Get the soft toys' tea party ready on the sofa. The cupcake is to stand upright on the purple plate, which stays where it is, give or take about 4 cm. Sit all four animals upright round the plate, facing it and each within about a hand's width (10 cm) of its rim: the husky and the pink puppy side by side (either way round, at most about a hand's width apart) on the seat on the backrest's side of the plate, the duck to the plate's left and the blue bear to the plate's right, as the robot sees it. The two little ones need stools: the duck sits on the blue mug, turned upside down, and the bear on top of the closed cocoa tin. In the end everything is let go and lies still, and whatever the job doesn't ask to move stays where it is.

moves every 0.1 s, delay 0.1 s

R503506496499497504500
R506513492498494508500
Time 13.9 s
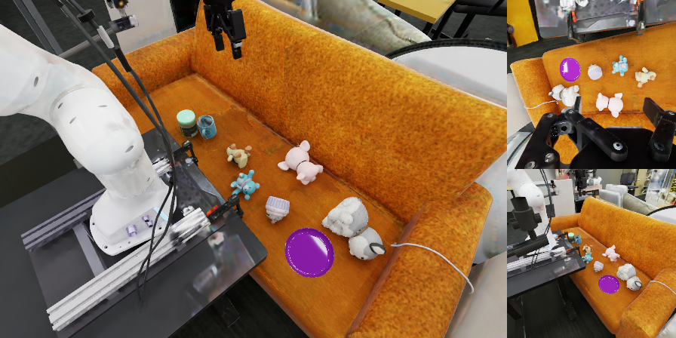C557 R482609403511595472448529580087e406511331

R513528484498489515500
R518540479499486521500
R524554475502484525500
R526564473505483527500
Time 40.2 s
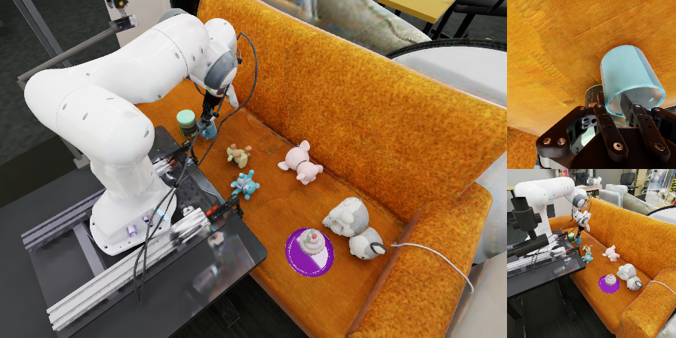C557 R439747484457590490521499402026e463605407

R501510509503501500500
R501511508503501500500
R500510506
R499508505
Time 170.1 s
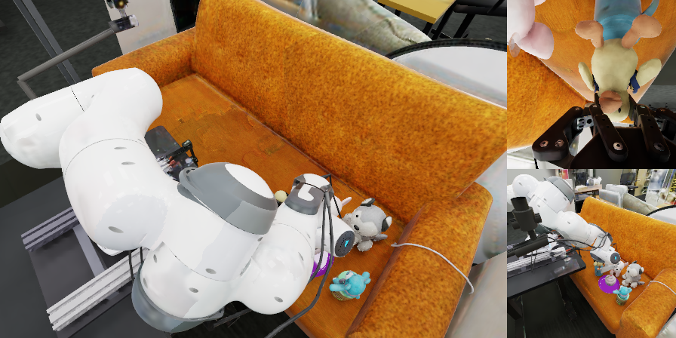C557 R520719364466563569414509450040e481585276

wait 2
R500503501500501500490
R499506501500502500490
R500507501
R500509502500503499490
R501510503
R501509504
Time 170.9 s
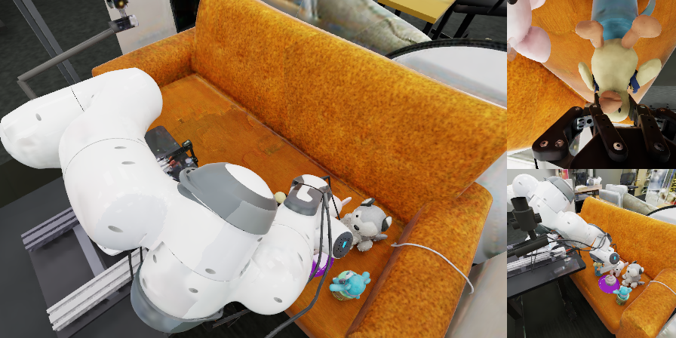C557 R520720363467564569413508451040e481585276

R501510505
R502512506
R502512506
R503514506
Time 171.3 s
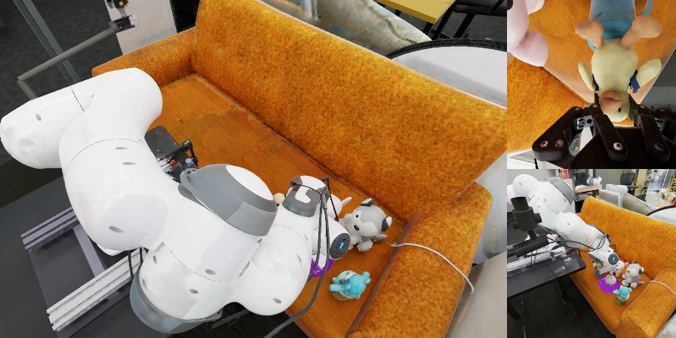C557 R519721363468564569413508452040e481586276

R504515506
R505515505
R506513505
R506511504
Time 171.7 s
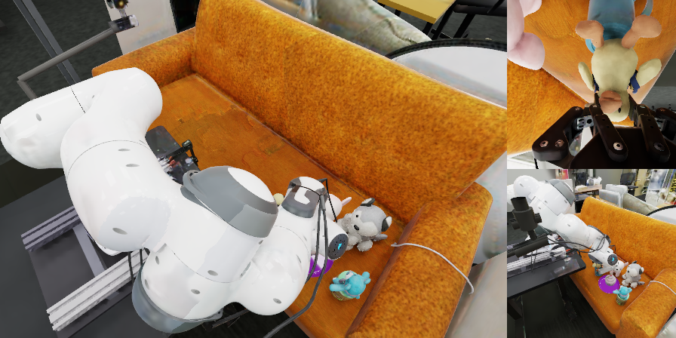C557 R519723363468564569413508452040e481587276

R500500500500500500490
hold
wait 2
R500500500500500500536
R500500500500500500536
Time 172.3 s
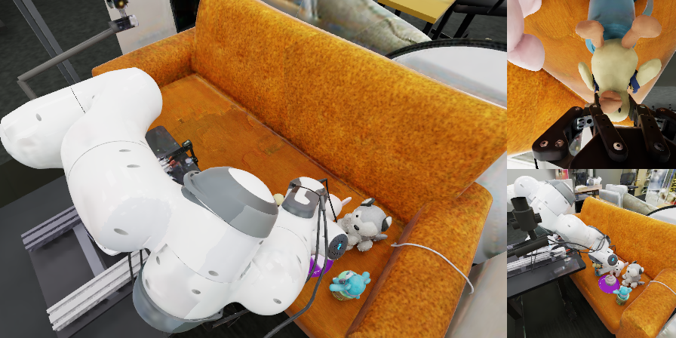C557 R519723363468564570412508452040e481587276

R500500500500500500536
R500500500500500500528
R500500500500500500519
R500500500500500500509
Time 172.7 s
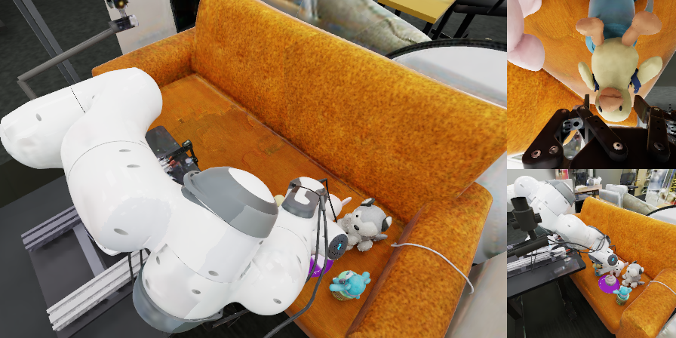C557 R519723363468564570412508452070e481587276

hold
hold
hold
hold
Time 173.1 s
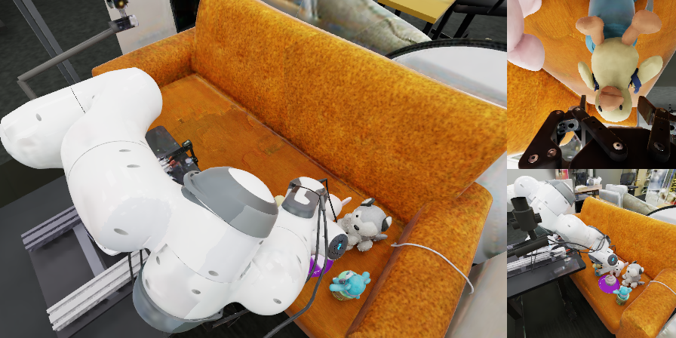C557 R519723363468564569413508452075e481587276

hold
hold
hold
R503493494
R506486487
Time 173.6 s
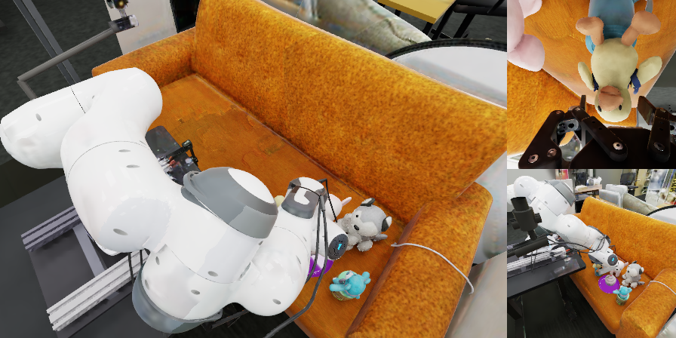C557 R519723363468564569413508452075e481587276

R514471472499500500500
R518458458
R508449474487499496500
R496445496476498491500
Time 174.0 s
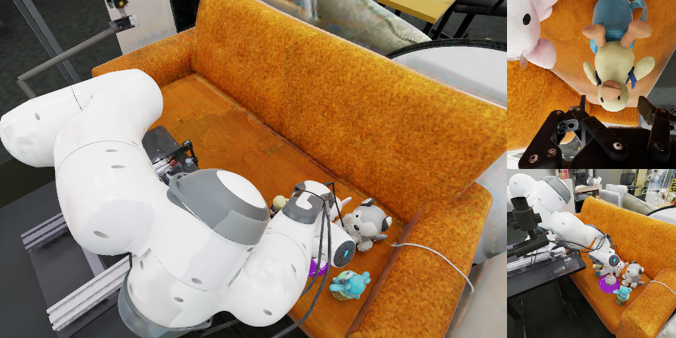C557 R524717356471565570412509454075e478582275

R477448529468497488500
R462451551464497487500
R456456556464497488500
R458460550464497487500
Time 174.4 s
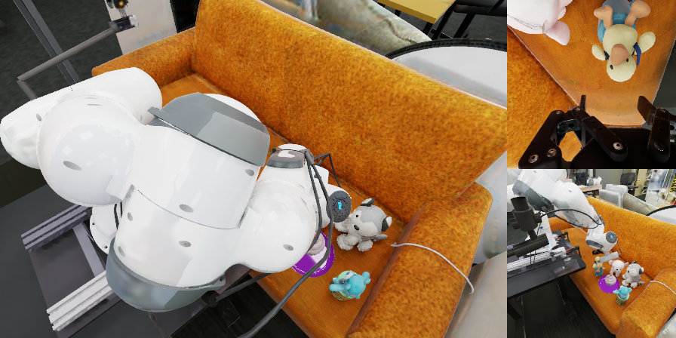C557 R521705366479582553412508453075e481561286

R471466531470498489500
R484469516476499489500
R497476500484501492500
R504484489491502494500
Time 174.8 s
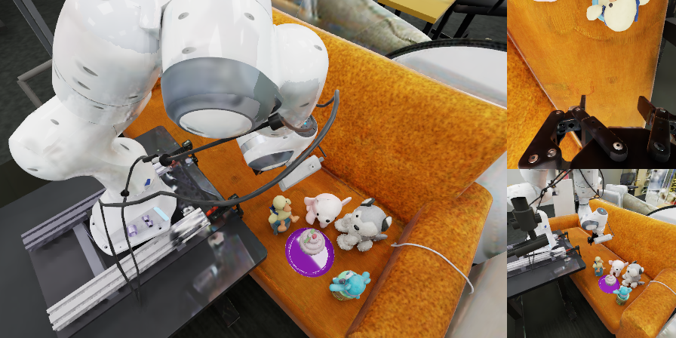C557 R510697382484594529415502447075e487540318

R506491485495503496500
R506496487498503498500
R505498492498503498500
R505497495499502498500
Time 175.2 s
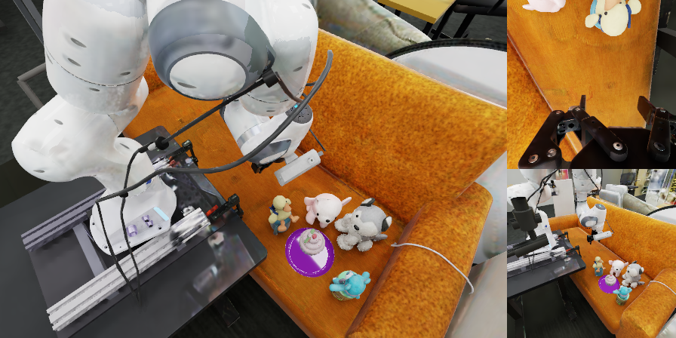C557 R510694380487596524415502448075e484534324

R504497497
R502497499
R501498500
hold
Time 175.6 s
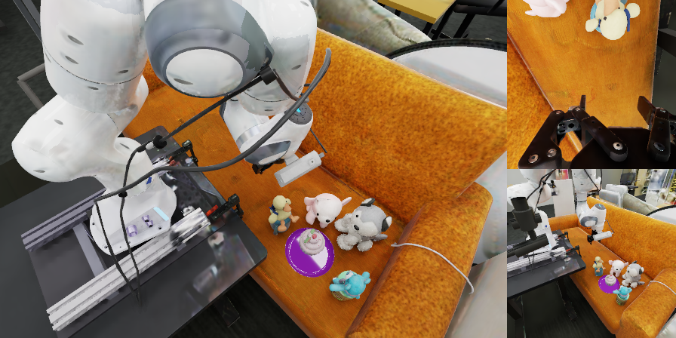C557 R511694379489597524414503450075e484534325

hold
hold
hold
hold
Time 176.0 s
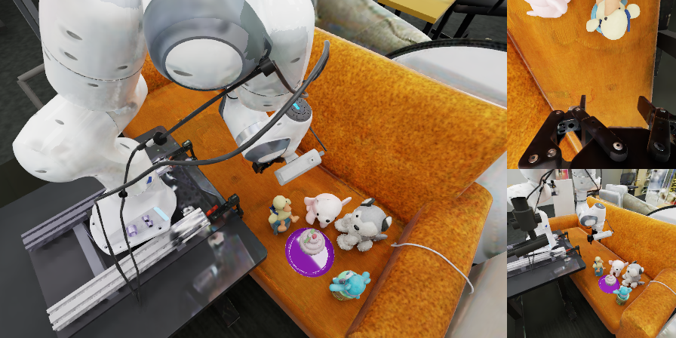C557 R511693379489597523414503449075e483533326

hold
hold
hold
hold
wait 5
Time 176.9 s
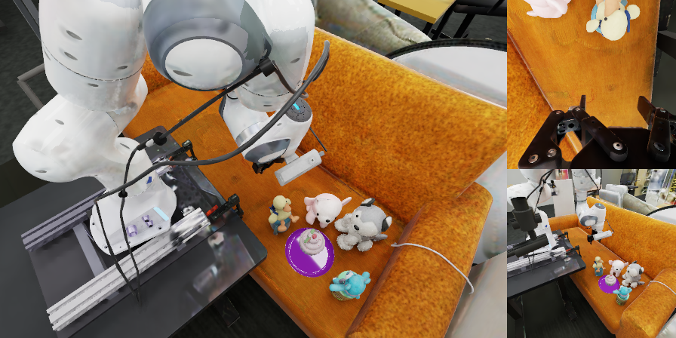C557 R511693379489597523414503449075e483533326

hold
hold
hold
hold
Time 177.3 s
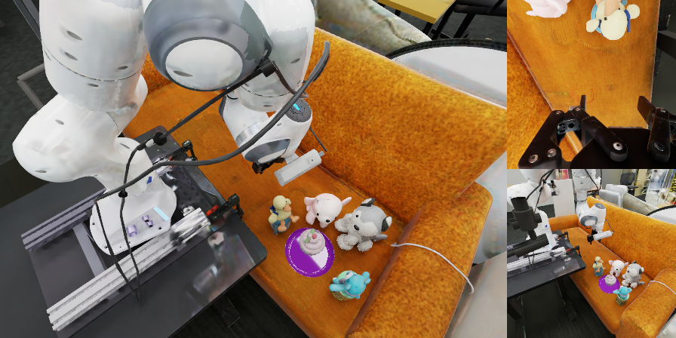C557 R511693379489597523414503449075e483533326

done
